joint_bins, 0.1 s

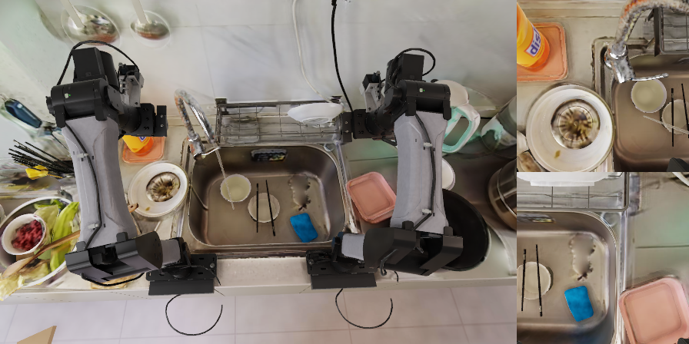R joints -11 74 90 -81 -6 -11, 268 -260 286, 42 3 -91, 2 -100 -2, 92. L joints 11 76 100 -84 7 10, 278 268 326, 50 -1 -87, -1 -100 0, 92. Camera -140 8 848, 47 -1 -88, -3 -100 -1

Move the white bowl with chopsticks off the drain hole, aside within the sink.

132 126 116 135 128 131 255 128 128 128 128 128 128 255
